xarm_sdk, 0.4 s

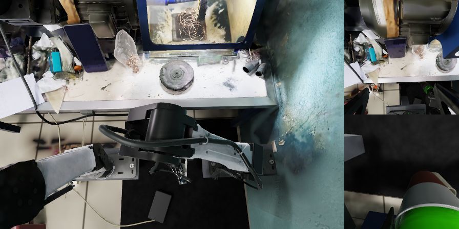R 52 -37 182, 8 -10 -99, -8 99 -10, 17. L 274 249 697, 47 -2 -88, -2 -100 2, 91. Camera -8 1 975, 28 -1 -96, -3 -100 0
right.set_servo_cartesian([52.1, -36.9, 182.1, -174.1, 4.1, -174.8])
right.set_gripper_position(155)
left.set_servo_cartesian([274.1, 249.0, 697.2, 178.9, -27.8, -0.4])
left.set_gripper_position(846)

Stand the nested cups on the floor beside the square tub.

right.set_servo_cartesian([32.6, -76.8, 162.8, -168.4, -2.9, -185.9])
right.set_gripper_position(111)
left.set_servo_cartesian([274.2, 249.1, 697.3, 178.9, -27.9, -0.4])
left.set_gripper_position(850)
